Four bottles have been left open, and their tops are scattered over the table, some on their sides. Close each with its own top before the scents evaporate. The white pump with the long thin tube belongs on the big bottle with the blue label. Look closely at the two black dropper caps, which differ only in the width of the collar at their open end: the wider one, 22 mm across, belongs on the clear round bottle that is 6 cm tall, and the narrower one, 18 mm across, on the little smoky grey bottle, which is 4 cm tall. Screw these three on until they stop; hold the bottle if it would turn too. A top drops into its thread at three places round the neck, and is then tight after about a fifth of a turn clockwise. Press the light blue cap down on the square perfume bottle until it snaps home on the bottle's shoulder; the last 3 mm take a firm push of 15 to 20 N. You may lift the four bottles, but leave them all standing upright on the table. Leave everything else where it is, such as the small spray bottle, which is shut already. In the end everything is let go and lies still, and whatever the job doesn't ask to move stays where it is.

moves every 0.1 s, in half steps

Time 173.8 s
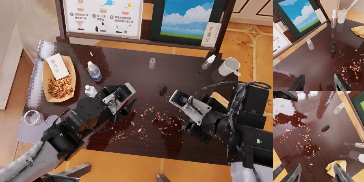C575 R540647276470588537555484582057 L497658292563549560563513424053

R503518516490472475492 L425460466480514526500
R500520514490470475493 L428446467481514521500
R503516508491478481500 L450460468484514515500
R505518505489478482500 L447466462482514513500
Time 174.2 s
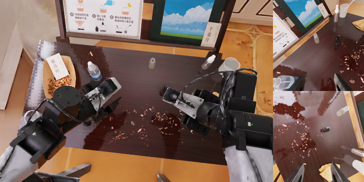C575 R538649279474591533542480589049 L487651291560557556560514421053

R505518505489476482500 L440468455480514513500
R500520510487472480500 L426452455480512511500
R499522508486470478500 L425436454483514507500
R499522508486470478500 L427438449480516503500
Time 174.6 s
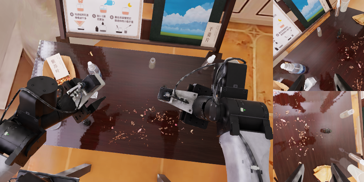C575 R537651282477593527528480594049 L475644290558563552559512420053

R501522506486470478500 L430448443478518502500
R501524508484468476500 L431452438477518498500
R501526508484464474500 L434452432477518496500
R503524506484468478500 L451456435481518493500
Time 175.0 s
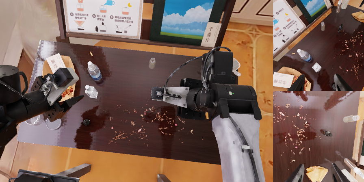C575 R536653285481596522511480597049 L461637289558566548559507419053

R503526504484466476500 L473476437485518492500
R503526506481462473500 L488496441485518492500
R500528510481456471500 L497508448487514492500
R500532510479452471500 L503510457489512494500
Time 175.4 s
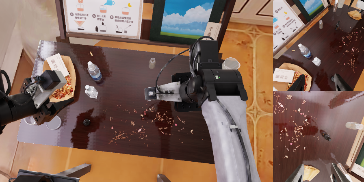C575 R534655289488598516490483598049 L457636286560566544555505417053

R503534506477452469500 L506514463487508496500
R505532505477452469500 L505520469486504498500
R503532506477450469500 L503516469486502498500
R505530503477450469500 L503512471486502498500
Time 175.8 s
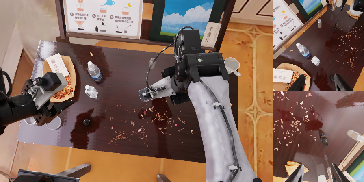C575 R532659294496599510466490593049 L457638286561567543554504416053

R500538500473454474500 L504508473488502498500
R496546499472458478500 L504508473488502498500
R498546498475468486500 L504506473488502498500
R502542498480478489500 L504506473488502498500
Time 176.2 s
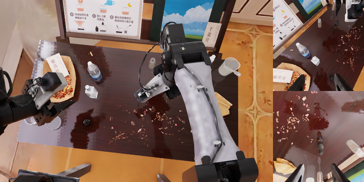C575 R529664297501600504449497586049 L457638286561567542554504416053

R504532497485486494500 L503506471488502498500
R502528502489492496500 L503506471489502498500
R502524500489494496500 L503506471489502498500
R498526502491496497500 L503506471489502498500
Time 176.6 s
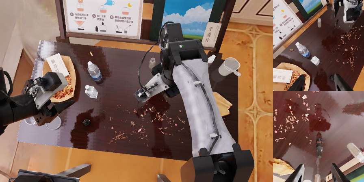C575 R529666298501600502446499584049 L457638286561567542554503416053

R497526505492496499500 L504504473489502498500
R495528507494498499500 L504504473489502498500
R495526507494498501500 L504504473489502498500
R497518507 L504504473489502498500
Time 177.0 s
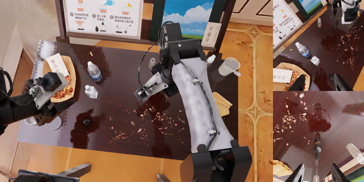C575 R528667300501600502446498584049 L457639286561567542554503416053

R497508507496502503500 L504504473489502498500
R499508504 L502502475491502497500
R500512500 L503498481493502497500
R502514498 L504496487
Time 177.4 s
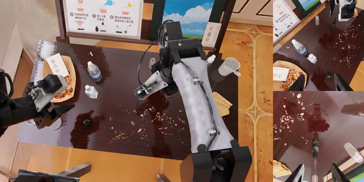C575 R528667301500600504446497584049 L457640283561569539554500416053

R502514498 L503496491
R504514497 L503494493
R504514497 L503494493
R502514498 L503494495
R502512498 L503494495
R502512498 L503492495
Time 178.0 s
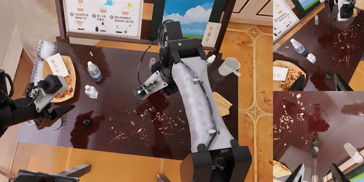C575 R528667301500600504446497584049 L457640283561569538554499416053

R504512497 L503492495
R503512495 L503492495
R503514495494500499500 L503494495
R501514496494500499500 L503492495
R501514496494500499500 L503492495
R506532499 L502492498
R509552505496502499500 L502494498
R510568500494502499500 L502492498
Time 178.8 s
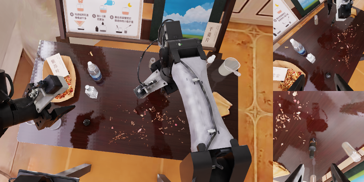C575 R528668302499600506446495584049 L457640283561569538554498416053

R511578492492500499500 L502492498
R512572488490500500500 L502494498
R513562490492500499500 L502494498
R513552492494500499500 L502494498
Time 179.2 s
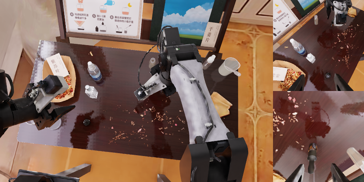C575 R528675302499600505446495584049 L457640283561569538554498416053

R511550490492500499500 L502492498
R510548488492500499500 L502492498
R510546486492500499500 L502494498
R509536480489500498500 L502494498
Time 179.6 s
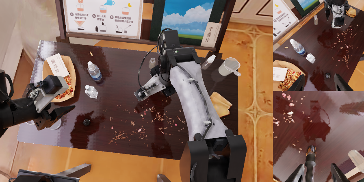C575 R528678303499600506446494584049 L458640283562569538554498416053

R506522477488500498500 L502494498
R507518479488500498500 L502494500
R507518479489500498500 L502494500
R507520479488500498500 L502496500
R507518479488500498500 L500496500
R507518479488500498500 L500496500
R507518479489500498500 L502496500
R507520479489500498500 L502496500
R507520479488500498500 L502496500
R507520479488500498500 L500496500
R507518479489500498500 L500496500
R507518479489500498500 L500496500
R507518479489500498500 L500496500
R507520479488500498500 L500496500
R511526470483498497500 L500496500
R512532464481498497500 L500496500
R513536457477498496500
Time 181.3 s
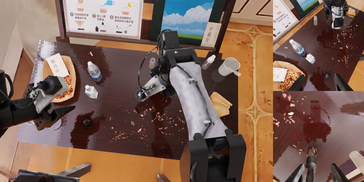C575 R528679302499600505446495584049 L458639282562569538553498415053

R514536459477500496500
R512530464479500497500
R513524465481500497500
R509510478489500498500
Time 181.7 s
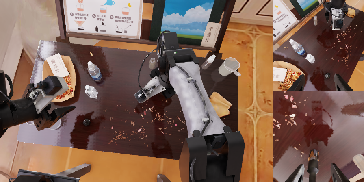C575 R528681301499600503446497584049 L458639282562569538553498415053

R506502489496500499500
R506502489
R506502489
R506502487
R506502489
R506502489
R506502489
R506502489
R506502489
R506502489
R506502489
R506502489
R504502489
R502502489
R503502491
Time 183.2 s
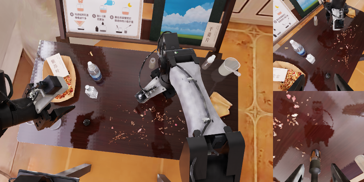C575 R529681301500600502446498584049 L458639282562569538553499415053

R501500494
R501500494
R501500496
R501500496
R501498496
R501500496
R501498496
R501500496
R501498496
R501498496
R501498496
R501498496498500500495
R501500496498500500495
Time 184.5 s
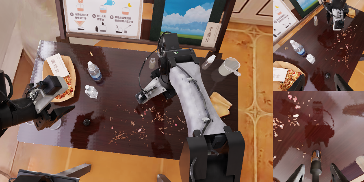C575 R529681300500600502446498584046 L458639282562569538553499415053

R502498498498500500492
R500498498500500500492
R500498498500500500492
R500500500500500500492
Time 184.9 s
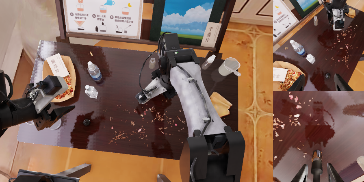C575 R529681300500600501446499584034 L458639282562569538553499415053

R500498500500500500492
R500498500500500500492
R500498500500500500492
R500498500500500500492
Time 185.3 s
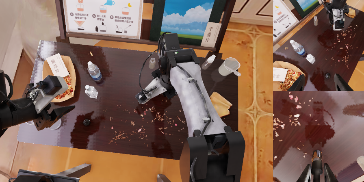C575 R529681300500600501446499584022 L458639282562569538553499415053

R500498500500500500492
R500498500500500500492
R498498500500500500492
R498498500500500500495
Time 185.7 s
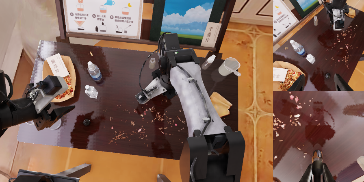C575 R529681300500600501446499584018 L458639282562569538553499415053

R500498500500500500495
R500504498498500500506
R499510496
R499510494496500499500
R499510494496526499500
R499510496496552499500
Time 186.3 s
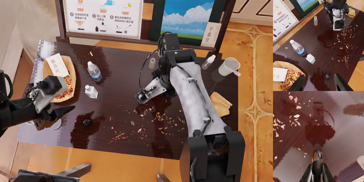C575 R529681300500600501450499586018 L458639282562569538553499415053

R499510496496574499500
R499510496496586499500
R499510496498592498500
R500510498498594498500
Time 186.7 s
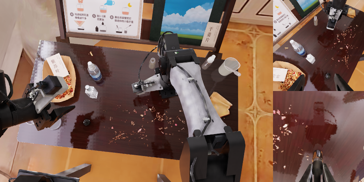C575 R529681300500600500484500599018 L458639282562569538553499415053

R500510498498596498500
R500510498498596498500
R500510498498598498500
R498510498498598498500
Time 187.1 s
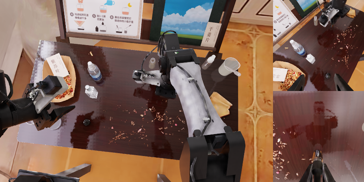C575 R528681300501600500528500596018 L458639282562569538553499415053

R498510498498598498500
R498510500498598498500
R498510500498598498500
R498510500498598498500
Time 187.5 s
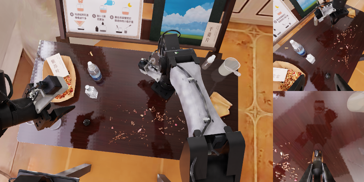C575 R528681300501600498567501575018 L458639282562569538553499415053

R498510502500598498500
R497510505500598500500
R497510505500598500500
R497510505500598500500
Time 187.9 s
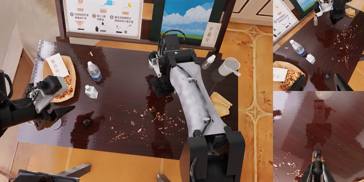C575 R529681300501600498592500539018 L458639282562569538553499415053

R497510505500598498500
R497510505500598498500
R497510505500598500500
R497510505500598500500
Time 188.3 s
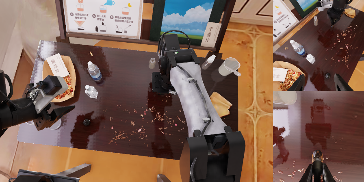C575 R529681300501600497600499495018 L458639282562569538553499415053

R498504511502572500500
R496496513506546501500
R496496513506526501521
R496496513506516501521
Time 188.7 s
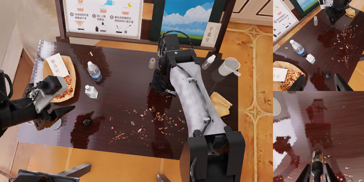C575 R529681300500600497596499474032 L458639282562569538553499415053

R496496513506510501513
R496496513506508501500
R498496512506506499500
R498496512506506499500
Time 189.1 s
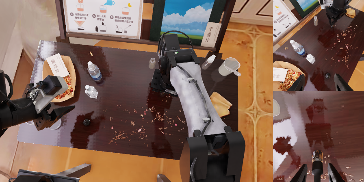C575 R529681300500600497596499472038 L458639282562569538553499415053

R498496512506462499500
R498496512506418499500
R498496512506380499500
R498496514506360499500
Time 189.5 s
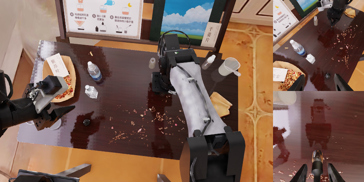C575 R529681300500600497600500508038 L458639282562569538553499415053

R498496512506350499500
R498496512506346499500
R498496512506342499500
R498496512506342499500
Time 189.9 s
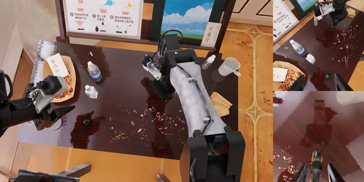C575 R528681299501600498569501573038 L458639282562569538553499415053

R498496512506340499500
R498496512506340499500
R498496512506340499500
R498496512506340499500
